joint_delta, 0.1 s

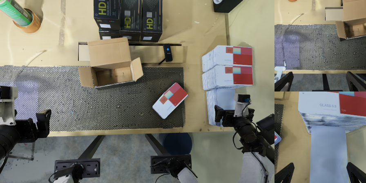R joints -47 83 59 -36 -19 -44, 285 -452 143, 57 -13 -81, 0 -99 15, 94. L joints 14 77 97 -83 7 12, 281 279 306, 47 0 -89, 0 -100 0, 95. Camera 302 10 769, 9 -9 -99, -1 -100 9

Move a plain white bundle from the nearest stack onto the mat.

R485516522485488484501
